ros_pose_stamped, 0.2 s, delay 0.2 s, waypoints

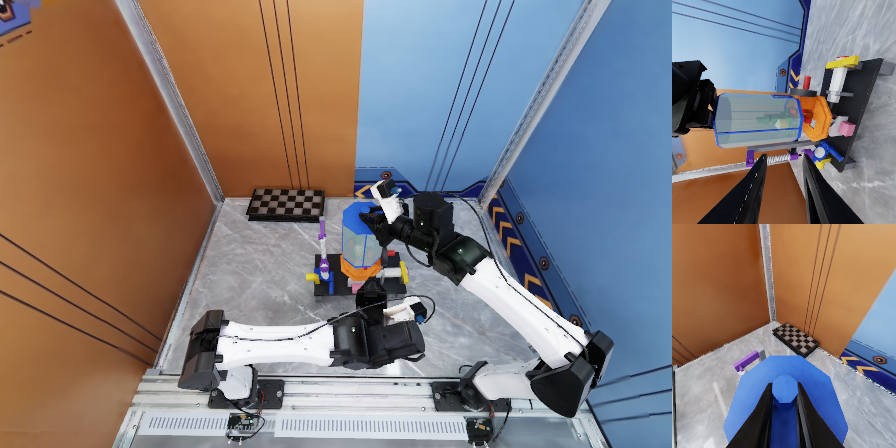R 336 -17 376, 66 69 -28, 72 -69 0, 22. L 189 -29 275, 94 -12 -31, -32 -11 -94, 37. Camera -131 52 897, 64 1 -77, 1 -100 -1
right_pose: {position: {x: 0.3365, y: -0.0172, z: 0.3759}, orientation: {x: -0.735, y: -0.316, z: -0.552, w: 0.235}}
right_gripper: {position: 0.0218}
left_pose: {position: {x: 0.1890, y: -0.0293, z: 0.2748}, orientation: {x: -0.579, y: 0.566, z: -0.469, w: 0.353}}
left_gripper: {position: 0.0371}

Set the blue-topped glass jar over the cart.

right_pose: {position: {x: 0.3368, y: -0.0204, z: 0.3724}, orientation: {x: -0.736, y: -0.317, z: -0.548, w: 0.240}}
right_gripper: {position: 0.0000}
left_pose: {position: {x: 0.1885, y: -0.0294, z: 0.2749}, orientation: {x: -0.579, y: 0.568, z: -0.467, w: 0.352}}
left_gripper: {position: 0.0361}
